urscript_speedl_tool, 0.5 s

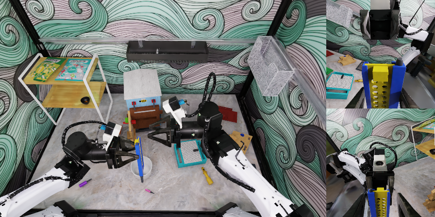R -37 505 332, -100 5 0, 2 37 93, 46. L -94 582 300, 100 -4 -1, -3 -36 -93, 49. Camera 885, 0 76 65, 100 0 0

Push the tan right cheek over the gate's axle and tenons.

speedl(in_tool([-0.025, 0.043, -0.033, -0.20, 0.03, 0.11]), a=5) # right
rq_move(127) # right
speedl(in_tool([0.006, -0.028, 0.015, 0.15, 0.02, -0.20]), a=5) # left
rq_move(240) # left
